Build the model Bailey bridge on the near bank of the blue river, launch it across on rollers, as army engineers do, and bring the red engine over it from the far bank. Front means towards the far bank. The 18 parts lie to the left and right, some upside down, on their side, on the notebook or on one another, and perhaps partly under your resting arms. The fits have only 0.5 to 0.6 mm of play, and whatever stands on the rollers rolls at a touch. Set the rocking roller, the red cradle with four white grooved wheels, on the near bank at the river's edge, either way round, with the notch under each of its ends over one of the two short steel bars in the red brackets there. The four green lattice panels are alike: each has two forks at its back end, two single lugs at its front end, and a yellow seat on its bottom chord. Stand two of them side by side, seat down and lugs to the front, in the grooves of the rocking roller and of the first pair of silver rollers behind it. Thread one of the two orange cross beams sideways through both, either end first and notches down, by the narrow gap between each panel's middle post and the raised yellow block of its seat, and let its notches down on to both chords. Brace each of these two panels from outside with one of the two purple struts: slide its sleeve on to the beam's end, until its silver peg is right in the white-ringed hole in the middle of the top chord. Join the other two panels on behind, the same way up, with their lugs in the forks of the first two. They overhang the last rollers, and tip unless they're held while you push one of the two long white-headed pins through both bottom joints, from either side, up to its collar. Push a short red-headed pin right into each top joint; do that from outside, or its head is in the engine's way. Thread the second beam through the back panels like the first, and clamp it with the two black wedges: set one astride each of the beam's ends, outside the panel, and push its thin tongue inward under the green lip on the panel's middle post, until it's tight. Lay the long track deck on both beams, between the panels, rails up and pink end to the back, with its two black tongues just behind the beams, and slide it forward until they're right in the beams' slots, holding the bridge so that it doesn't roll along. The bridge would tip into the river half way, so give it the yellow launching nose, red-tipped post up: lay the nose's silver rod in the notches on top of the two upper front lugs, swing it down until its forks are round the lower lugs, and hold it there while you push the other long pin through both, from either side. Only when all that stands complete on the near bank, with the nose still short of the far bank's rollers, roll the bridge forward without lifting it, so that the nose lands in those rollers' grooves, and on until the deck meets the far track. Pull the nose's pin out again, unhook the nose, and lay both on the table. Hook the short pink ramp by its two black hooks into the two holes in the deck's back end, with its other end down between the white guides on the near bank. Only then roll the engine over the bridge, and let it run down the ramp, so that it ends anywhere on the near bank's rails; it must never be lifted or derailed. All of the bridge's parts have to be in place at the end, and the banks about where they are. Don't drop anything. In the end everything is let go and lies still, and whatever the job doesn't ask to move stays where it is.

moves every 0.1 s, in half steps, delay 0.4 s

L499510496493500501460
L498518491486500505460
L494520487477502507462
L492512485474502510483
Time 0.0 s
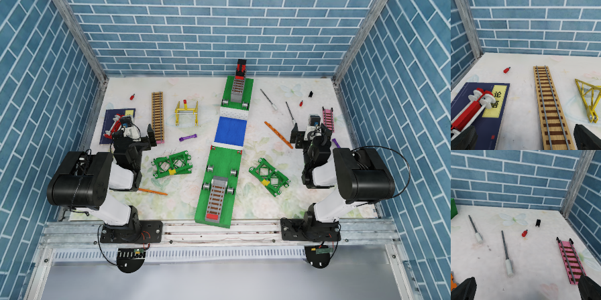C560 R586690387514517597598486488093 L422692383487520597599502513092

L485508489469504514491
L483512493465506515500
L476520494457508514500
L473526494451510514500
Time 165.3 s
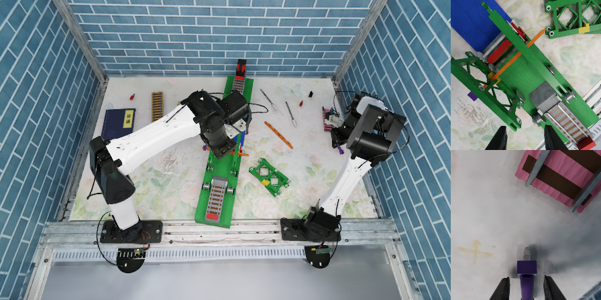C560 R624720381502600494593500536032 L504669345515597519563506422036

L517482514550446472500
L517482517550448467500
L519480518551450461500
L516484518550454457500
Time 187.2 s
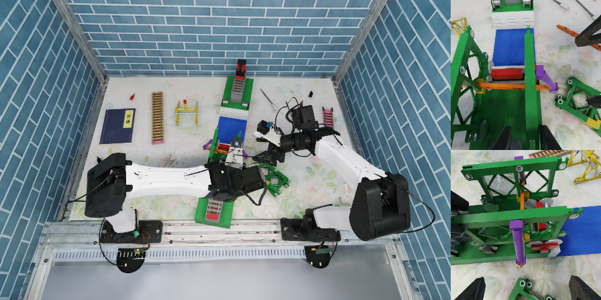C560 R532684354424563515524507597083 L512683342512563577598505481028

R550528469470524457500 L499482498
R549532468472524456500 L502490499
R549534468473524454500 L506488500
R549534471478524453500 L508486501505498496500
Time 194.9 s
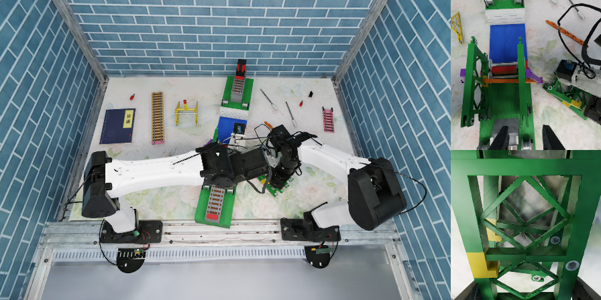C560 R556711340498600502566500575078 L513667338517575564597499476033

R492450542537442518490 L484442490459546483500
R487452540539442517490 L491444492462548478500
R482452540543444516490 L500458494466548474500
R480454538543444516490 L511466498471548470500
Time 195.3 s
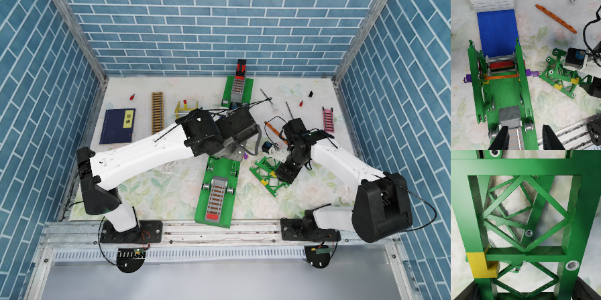C560 R561705344491599511554495584078 L510657342526586543593489466033

R478454535544446514490 L519476497477546467500
R478456533543446513490 L523476499481544463500
R474454531545446511490 L522486492486536469500
R474452531547448512490 L521494490489530475500
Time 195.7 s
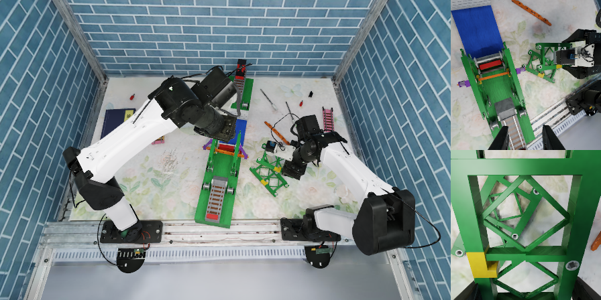C560 R561699348480595523534485593078 L507646346543587524584471455033

R471450531549450510490 L519500489493522482500
R470448529550450509490 L515502490495516488500
R467444529552450508490 L512500495498510491500
R467444529555452508490 L510500496499506493500
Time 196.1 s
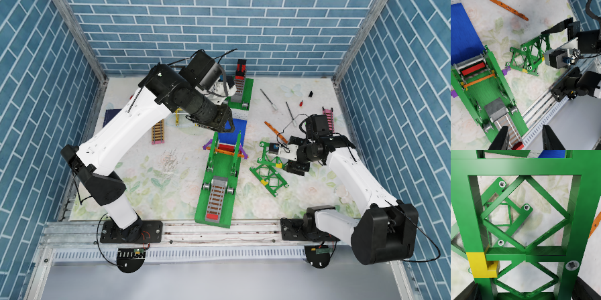C560 R560694352469589533515470594078 L508644348557582509572456446033

R464442526555454508490 L509502498499504496500
R463438524556454507490 L506502498499504496500
R459434526558456505490 L504500499
R456432523558456505490
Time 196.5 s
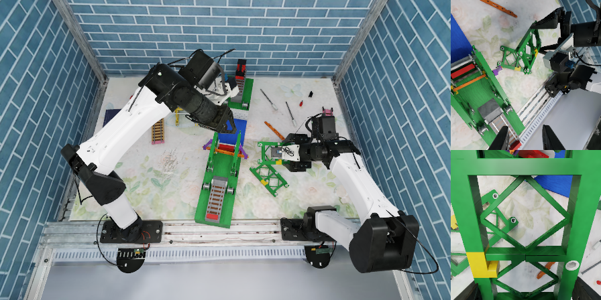C560 R557689354458581542497453588078 L509644347561579504567452443033

R452430521559460504490
R449426518559460504490
R442422513554466504490
R436418508547472502490
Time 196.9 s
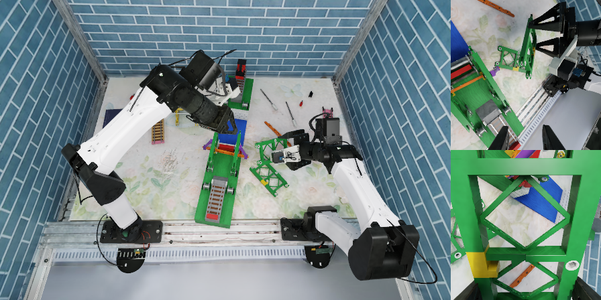C560 R553683356448570549483435574078 L510644347562579503565451443033

R428418499534482502490
R428416497525490502490
R454424508521500503490
R461424510518506505490
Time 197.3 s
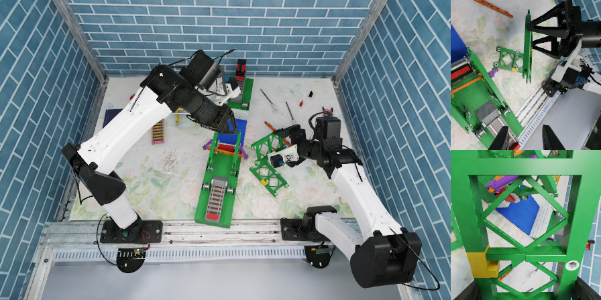C560 R547677357440559554473421556078 L510644347562578502565450442033

R466432506515508505490
R459432501515506505490
R471436507515508508490
R480444507514508507490
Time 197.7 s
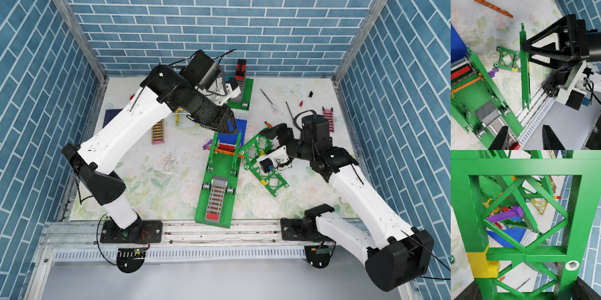C560 R536671354435556551467418547078 L510644347562578502565450442033

R482448507512508508490
R477444504514504509490
R480444504514504509490
R480446504514504509490
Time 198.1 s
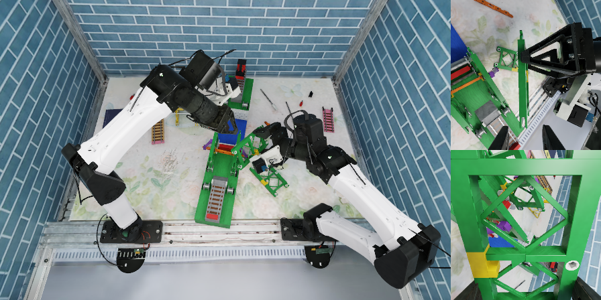C560 R530667352435556552466418546078 L510644347562578502565450442033

R484448506514504509490
R484448506514502509490
R484446506514502509490
R481444506514500509490
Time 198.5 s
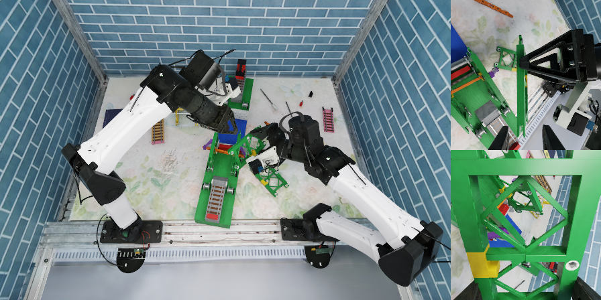C560 R528666350436556553466418546078 L510644347562578502565450442033

R484448506514502509490
R489454509512502511490
R492458509511502509490
R494458511511502509490
